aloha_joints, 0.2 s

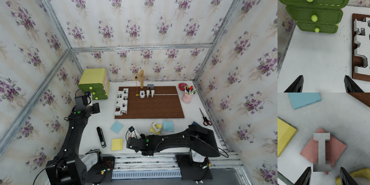R joints 81 100 58 -24 24 40, 125 61 51, 46 30 -83, 58 -81 3, 47. L joints 11 65 51 -32 2 2, 323 361 186, 70 10 -71, 14 -99 0, 68. Camera -124 35 866, 64 0 -77, -2 -100 -2
[0.191, 1.127, 0.888, -0.550, 0.026, 0.037, 0.70, 1.409, 1.753, 1.007, -0.410, 0.414, 0.702, 0.48]

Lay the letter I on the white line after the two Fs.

[0.191, 1.127, 0.888, -0.550, 0.026, 0.037, 0.71, 1.405, 1.767, 0.989, -0.341, 0.408, 0.700, 0.50]
